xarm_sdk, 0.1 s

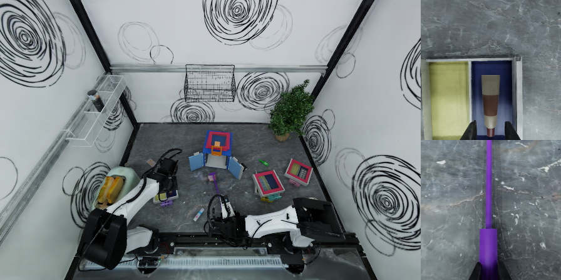R 127 -19 29, 63 16 -76, 24 -97 0, 16. L 254 262 63, 32 10 -94, 26 -97 -1, 25. Camera -126 52 888, 64 0 -77, 0 -100 1
right.set_servo_cartesian([126.7, -19.5, 28.9, -179.9, -40.4, 14.0])
right.set_gripper_position(141)
left.set_servo_cartesian([253.8, 261.7, 63.3, -179.5, -19.7, 14.9])
left.set_gripper_position(224)

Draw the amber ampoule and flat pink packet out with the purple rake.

right.set_servo_cartesian([103.8, -42.5, 27.9, -179.7, -38.9, 20.3])
right.set_gripper_position(0)
left.set_servo_cartesian([253.6, 261.8, 63.2, -179.5, -19.6, 14.9])
left.set_gripper_position(221)
